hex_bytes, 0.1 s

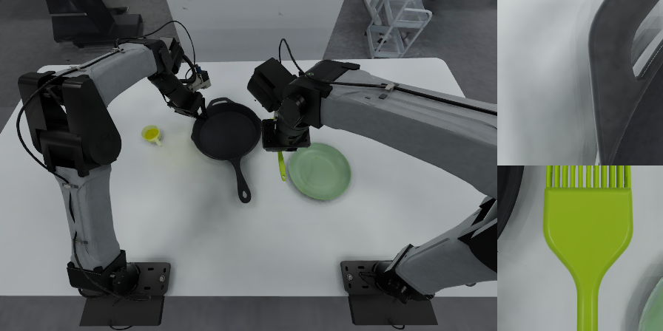R 69 452 261, -5 97 24, 100 4 4, 9. L -170 533 418, 34 94 1, 83 -30 -47, 39. Camera 563, -2 91 41, 100 2 0

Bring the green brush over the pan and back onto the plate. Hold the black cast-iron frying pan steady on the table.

7869257F380A87280BFFF8077FA7EB80080080090C
